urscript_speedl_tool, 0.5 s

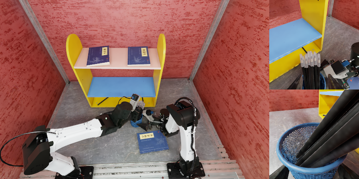R 32 802 429, -95 18 24, 25 2 97, 79. L 10 626 417, 49 44 75, 83 2 -56, 41. Camera 855, 0 75 66, 100 0 0

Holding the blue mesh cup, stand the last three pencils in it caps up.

speedl(in_tool([0.000, 0.000, 0.000, 0.00, 0.00, 0.00]), a=5) # right
rq_move(51) # right
speedl(in_tool([-0.004, 0.000, -0.061, 0.00, -0.18, 0.00]), a=5) # left
rq_move(140) # left
